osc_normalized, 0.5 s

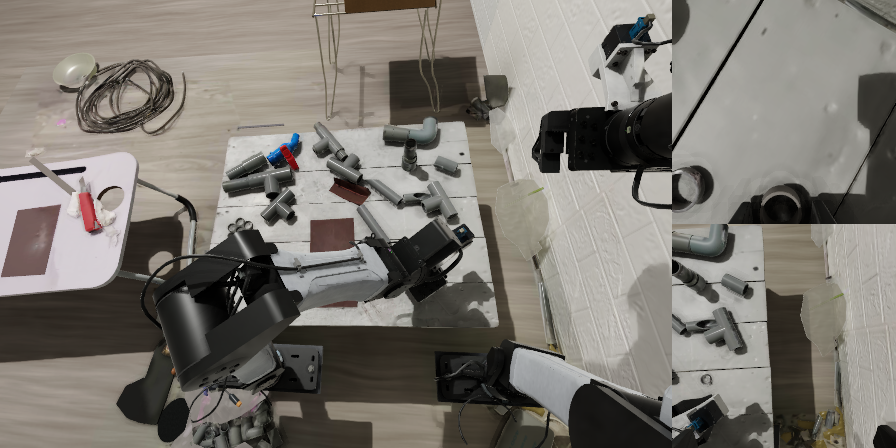R 273 -254 306, 45 1 -89, 0 -100 -1, 95. L 197 -103 15, 26 -41 -88, -85 -53 0, 33. Camera 0 0 700, 39 12 -91, 5 -99 -11

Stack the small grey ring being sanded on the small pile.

[0.000, 0.000, 0.000, 0.000, 0.000, 0.000, -1.00, -0.004, -0.001, 0.001, -0.005, 0.002, -0.010, 0.39]
